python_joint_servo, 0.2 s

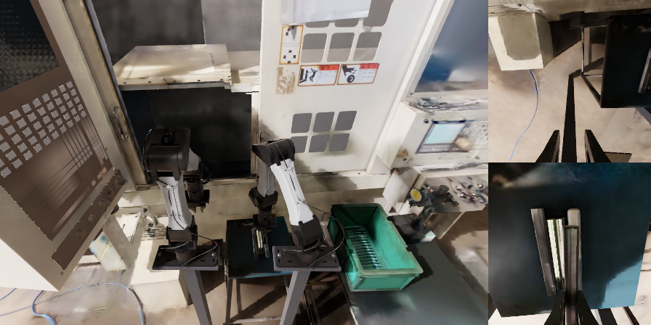R joints 27 137 42 8 4 26, 243 -82 -31, 8 -3 -100, 1 -100 3, 12. L joints 1 95 37 -30 0 -3, 232 199 127, 4 1 -100, 6 -100 0, 26. Camera -410 1 890, 78 1 -62, 1 -100 0
right.servo_j([0.477, 2.395, 0.739, 0.147, 0.069, 0.459])
right.gripper.move(0.012)
left.servo_j([0.014, 1.650, 0.642, -0.522, -0.004, -0.047])
left.gripper.move(0.026)

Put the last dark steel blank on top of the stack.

right.servo_j([0.485, 2.437, 0.754, 0.174, 0.036, 0.433])
right.gripper.move(0.000)
